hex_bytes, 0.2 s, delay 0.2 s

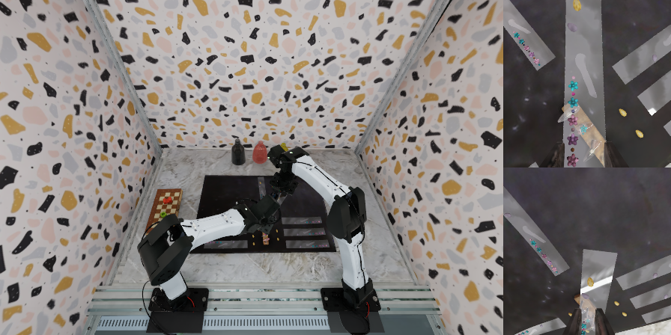R 130 757 494, -6 100 5, 86 8 -50, 13. L 65 787 390, 30 84 45, 83 1 -56, 31. Camera 878, 1 76 65, 100 -1 0

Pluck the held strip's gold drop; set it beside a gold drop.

7F78077F78027FE80ADD48058047FB7FA80D7F0C9B
